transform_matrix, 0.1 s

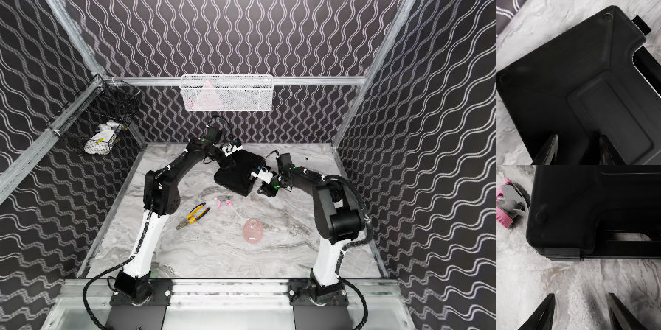R 408 -127 56, 26 57 -78, 90 -44 -3, 51. L 544 17 80, 29 -53 -80, -88 -48 0, 41. Camera -56 -62 799, 63 0 -78, 0 -100 0
right matrix: 0.357 0.898 0.256 0.408 0.693 -0.439 0.572 -0.127 0.626 -0.027 -0.779 0.056; gripper: 0.051
left matrix: 0.384 -0.875 0.294 0.544 -0.700 -0.483 -0.525 0.017 0.602 -0.004 -0.799 0.080; gripper: 0.041

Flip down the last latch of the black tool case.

right matrix: 0.350 0.896 0.274 0.397 0.695 -0.444 0.565 -0.122 0.628 -0.007 -0.778 0.063; gripper: 0.050
left matrix: 0.429 -0.874 0.229 0.529 -0.726 -0.484 -0.489 0.021 0.538 0.044 -0.842 0.054; gripper: 0.042
